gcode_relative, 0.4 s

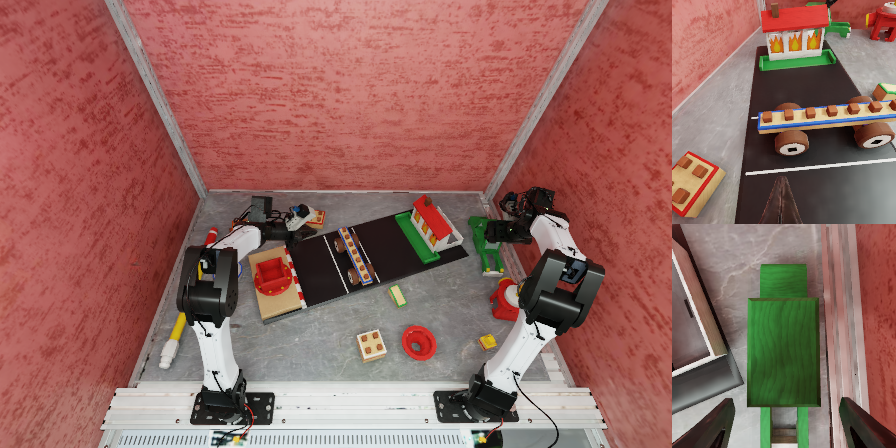R 462 -481 109, 48 -3 -88, -5 -100 0, 76. L 460 117 128, 28 -87 -41, -96 -28 -5, 0. Camera -119 58 886, 63 -1 -78, -1 -100 1

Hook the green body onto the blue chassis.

T1 G91 G1 X4.6 Y-2.1 Z-11.1 A0.0 B0.3 C0.0 S75.5
